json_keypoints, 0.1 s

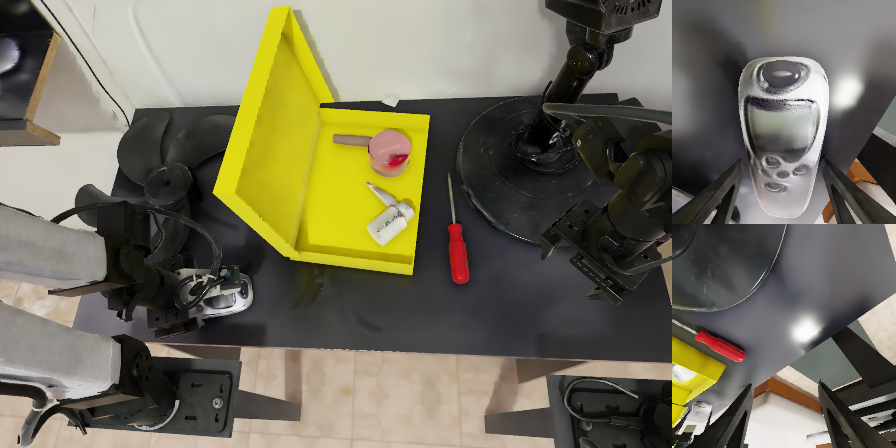R 180 -228 132, -10 11 -99, -72 -70 -1, 64. L 158 325 19, 11 -10 -99, -97 -25 -8, 76. Camera -13 -2 715, 40 13 -91, 6 -99 -12
{"right": {"points": [191.1, -241.2, 250.7, 209.8, -199.0, 132.3, 149.5, -257.4, 131.7]}, "left": {"points": [145.0, 338.0, 137.8, 111.2, 313.5, 15.4, 204.4, 337.3, 22.9]}}

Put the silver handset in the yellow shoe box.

{"right": {"points": [191.1, -241.2, 250.8, 210.0, -198.8, 132.3, 149.4, -257.6, 131.7]}, "left": {"points": [145.0, 336.9, 137.6, 113.4, 312.8, 15.7, 200.6, 335.3, 22.1]}}
